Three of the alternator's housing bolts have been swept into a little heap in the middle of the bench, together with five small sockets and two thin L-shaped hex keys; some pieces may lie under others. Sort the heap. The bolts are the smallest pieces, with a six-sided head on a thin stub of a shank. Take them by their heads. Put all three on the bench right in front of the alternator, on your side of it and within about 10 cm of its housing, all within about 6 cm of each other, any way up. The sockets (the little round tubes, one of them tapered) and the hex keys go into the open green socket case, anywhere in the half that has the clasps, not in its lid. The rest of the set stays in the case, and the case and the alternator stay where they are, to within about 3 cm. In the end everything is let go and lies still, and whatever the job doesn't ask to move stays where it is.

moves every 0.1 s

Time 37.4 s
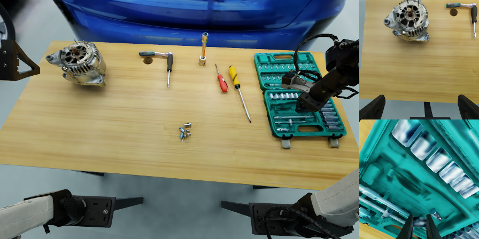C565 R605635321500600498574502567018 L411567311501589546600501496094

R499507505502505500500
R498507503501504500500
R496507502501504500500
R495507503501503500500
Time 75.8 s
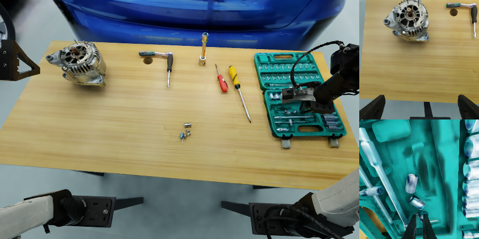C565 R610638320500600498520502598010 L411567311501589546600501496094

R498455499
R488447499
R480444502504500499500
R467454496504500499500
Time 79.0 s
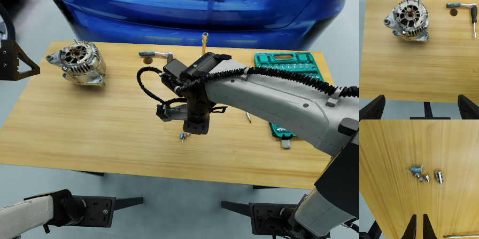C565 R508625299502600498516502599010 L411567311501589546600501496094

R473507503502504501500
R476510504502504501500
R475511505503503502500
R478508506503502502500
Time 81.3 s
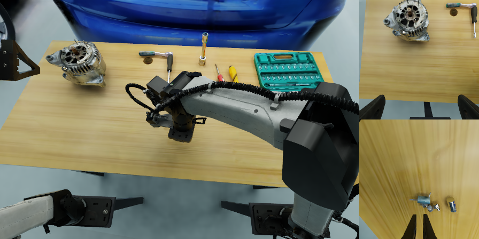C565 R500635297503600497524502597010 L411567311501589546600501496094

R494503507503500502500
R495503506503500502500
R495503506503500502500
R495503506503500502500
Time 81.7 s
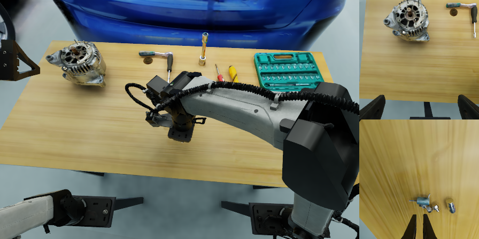C565 R500635297502600497524502597010 L411567311501589546600501496094

R495503506503500502500
R496503505503500502500
R497502504
R497501504
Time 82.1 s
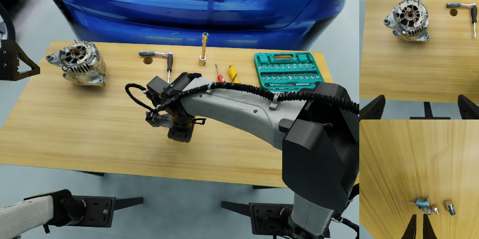C565 R499636297502600498524502597010 L411567311501589546600501496094

R497500504
R497500504
R497500504
R497500504
R497500504
R498500504
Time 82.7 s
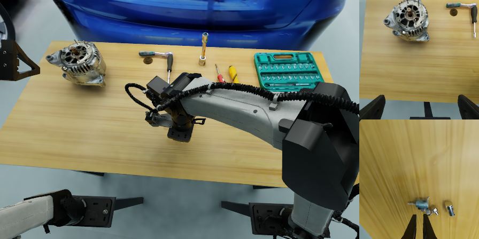C565 R499636298501600498524501597010 L411567311501589546600501496094

R498500503
R498500503
R498502503501500500523
R497505502502500500523
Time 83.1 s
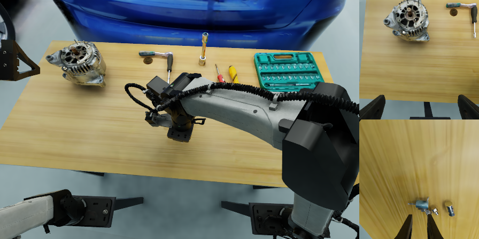C565 R499636298501600498525501597026 L411567311501589546600501496094

R497508502502500500512
R497510501
R498509502
R498506504
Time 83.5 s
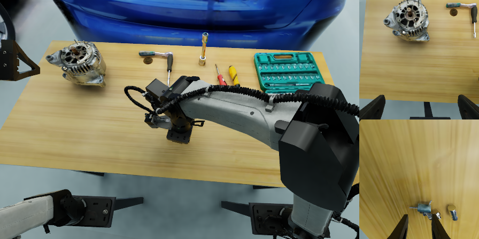C565 R498638297501600499524501597032 L411567311501589546600501496094

R499504504
R499503504
R499503504
R499503504
R500503504
R499503504
R499503504
R499503504
R499503504
R499503504
R500502503
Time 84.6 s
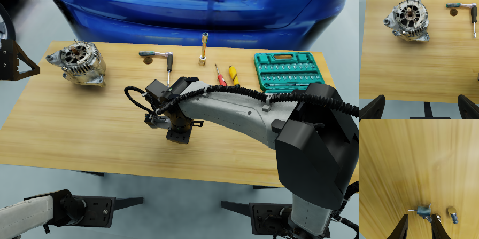C565 R498639297501600499524501597032 L411567311501589546600501496094

R500501503
R500499502
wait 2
R505500507
R508500512
R509500512
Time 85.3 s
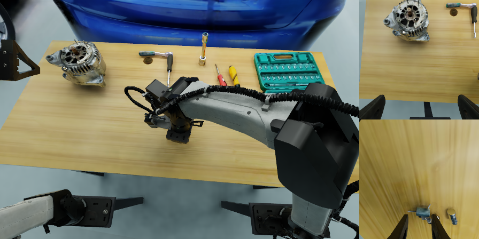C565 R498639298500600499525501597032 L411567311501589546600501496094

R507500510
R505499508
R500501502
R498502499
R496503498
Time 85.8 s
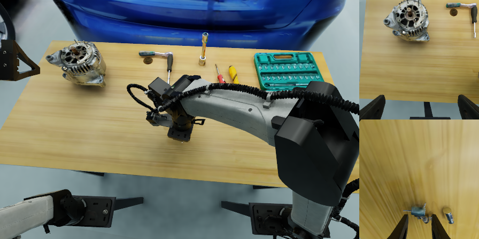C565 R499639299500600499526501597032 L411567311501589546600501496094

R497503497
R498505497
R500506499
R501508500
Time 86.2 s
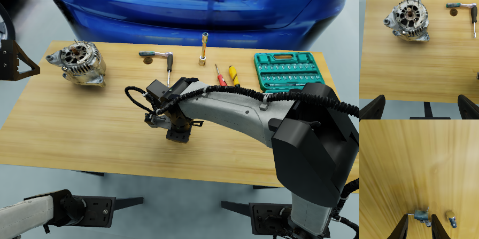C565 R497640298500600499524501597032 L411567311501589546600501496094

R502509500
R502506501
R502504501
R501502501
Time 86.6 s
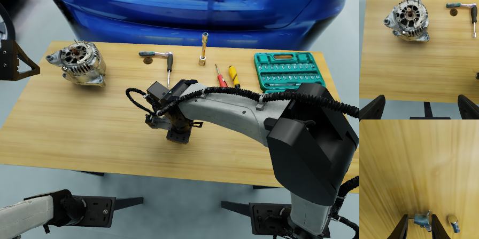C565 R498642298500600499524501597032 L411567311501589546600501496094

R501501501
R502501500
R502501500
R502501500
R502501500
R502501500
R502501500
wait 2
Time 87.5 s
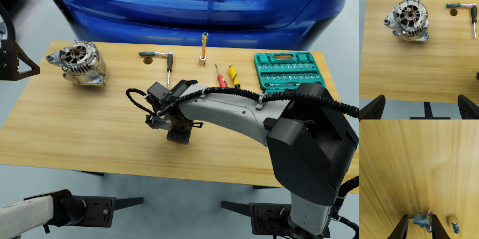C565 R498642298500600499524501597032 L411567311501589546600501496094

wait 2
R501500501500500500495 L500500500500500500495
R500500501500500500495 L500500500500500500495
R500500501500500500494 L500500500500500500494
R500500501500500500494 L500500500500500500494
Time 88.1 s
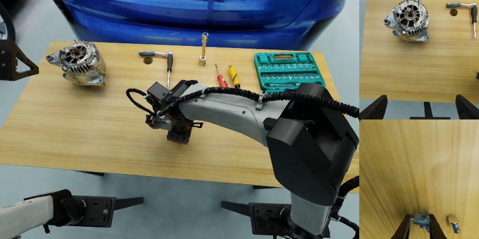C565 R498642298501600499524500597025 L411567311501589546600501496087

R500500501500500500494 L500500500500500500494
R500500501500500500494 L500500500500500500494
R500500501500500500494 L500500500500500500494
R500500500500500500494 L500500500500500500494
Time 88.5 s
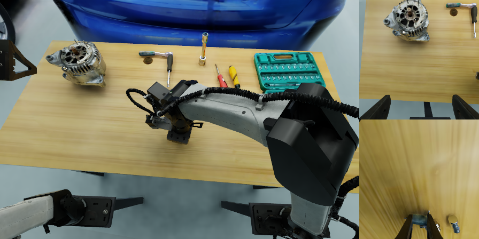C565 R498642298501600499524500597020 L411567311501589546600501496078

R500500500500500500495 L500500500500500500494
R500500501500500500495 L500500500500500500494
R500500501500500500507 L500500500500500500494
L500500500500500500494
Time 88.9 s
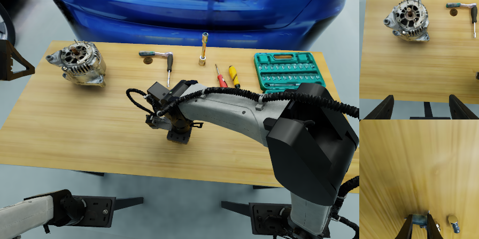C565 R498642298501600499524500597020 L411567311501589546600501496070

L500500500500500500494
L500500500500500500494
L500500500500500500494
L500500500500500500494
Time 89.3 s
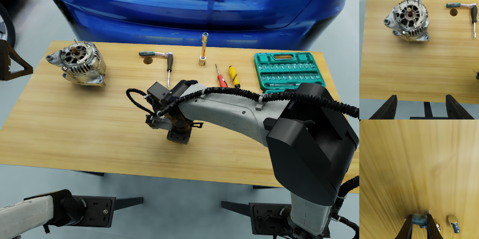C565 R498642298501600499524500597020 L411567311501589546600501496062

L500500500500500500494
L500500500500500500494
L500500500500500500494
L500500500500500500494
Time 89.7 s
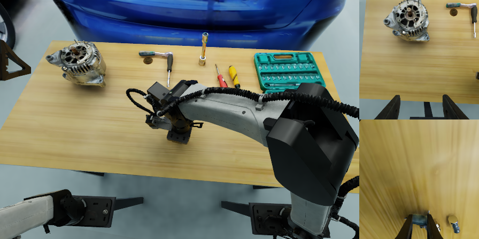C565 R498642298501600499524500597020 L411567311501589546600501496053

L500500500500500500494
L500500500500500500494
L500500500500500500494
L500500500500500500494
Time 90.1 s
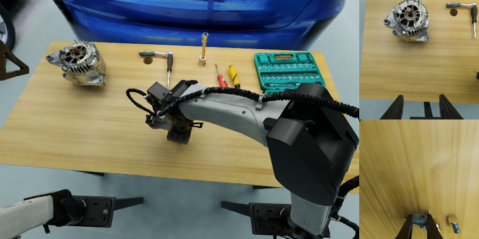C565 R498642298501600499524500597020 L411567311501589546600501496045

L500500500500500500494
L500500500500500500494
L500500500500500500494
L500500500500500500494
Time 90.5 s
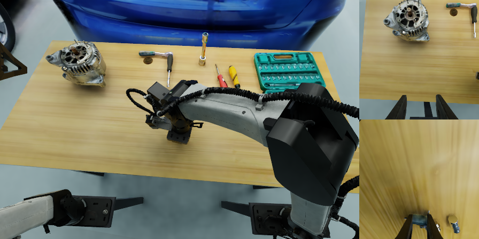C565 R498642298501600500524500597020 L411567311501589546600501496037

L500500500500500500494
L500500500500500500494
L500500500500500500494
L500500500500500500494
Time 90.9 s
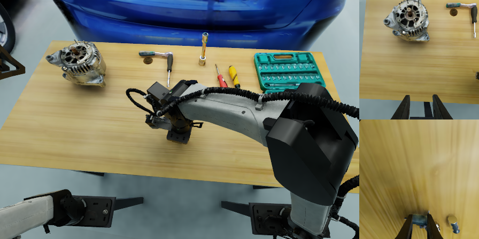C565 R498642298501600500524500597020 L411567311501589546600501496028

L500500500500500500494
L500500500500500500494
L500500500500500500494
L500500500500500500495
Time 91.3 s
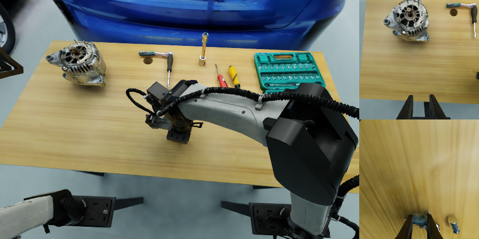C565 R498642298501600500524500597020 L411567311501589546600501496020

hold
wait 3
R501485499
R502470499
R502459499
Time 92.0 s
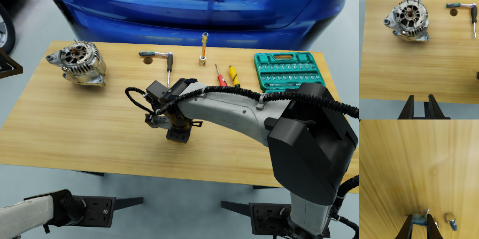C565 R497640299501600500524500597020 L411567311501589546600501496019

R512454501500504500500
R524452501500507500500
R538455501500511500500
R543455504501514501500
